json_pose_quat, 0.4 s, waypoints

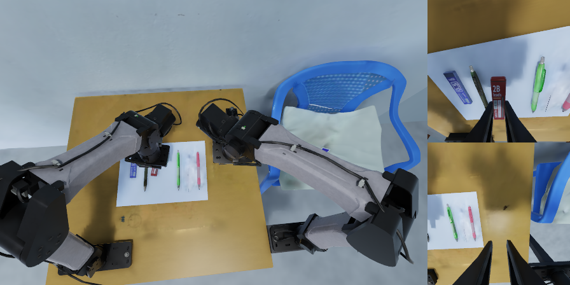R 248 -95 127, 19 -2 -98, -6 -100 1, 25. L 261 137 43, -5 5 -100, -18 -98 -4, 19. Camera 59 -4 729, 36 -8 -93, -9 -99 5
{"right": {"position": [0.248, -0.095, 0.127], "rotation": [0.009, 0.995, -0.030, 0.097], "gripper": 0.025}, "left": {"position": [0.261, 0.137, 0.043], "rotation": [0.023, -0.995, 0.089, 0.029], "gripper": 0.019}}

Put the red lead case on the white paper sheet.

{"right": {"position": [0.234, -0.124, 0.140], "rotation": [0.006, 0.997, -0.011, 0.072]}, "left": {"position": [0.266, 0.129, 0.014], "rotation": [0.005, -1.000, 0.023, 0.008], "gripper": 0.006}}
